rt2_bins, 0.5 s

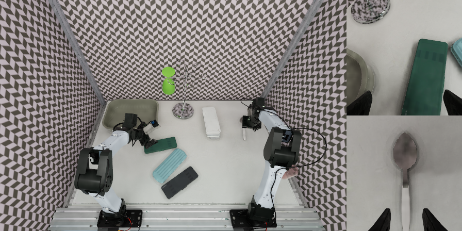R 483 -397 60, 33 -7 -94, -20 -98 1, 43. L 395 178 95, 41 -57 -72, -87 -48 -11, 93. Camera -117 57 897, 63 0 -77, 0 -100 0

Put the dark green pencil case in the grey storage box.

0 128 129 128 128 128 128 139 128 114 118 140 145 101 0
